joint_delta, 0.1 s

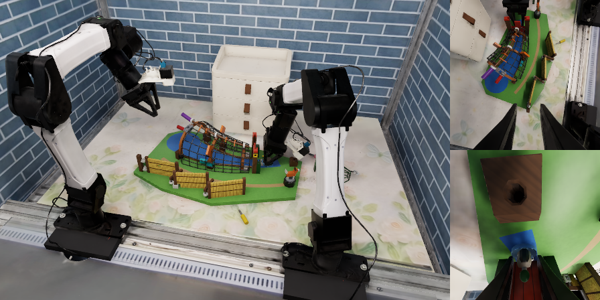R joints 20 118 84 -53 -14 104, 353 -135 38, -5 25 -97, -99 -11 2, 36. L joints -7 83 86 -84 29 72, 251 196 249, 7 -49 -87, -99 -16 1, 37. Camera -467 -153 704, 77 15 -62, 20 -98 0

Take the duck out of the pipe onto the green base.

R502498502500503502499 L500500500500500500501
